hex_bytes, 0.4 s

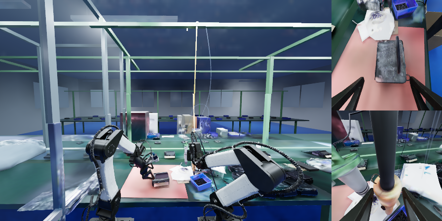R 212 372 739, 18 26 95, 98 0 -19, 57. L -94 478 682, 67 72 19, 18 9 -98, 93. Camera 562, 0 6 100, 100 0 0

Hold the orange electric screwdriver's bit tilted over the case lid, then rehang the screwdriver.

8008008008008008006227D37BE8268057E47D600F
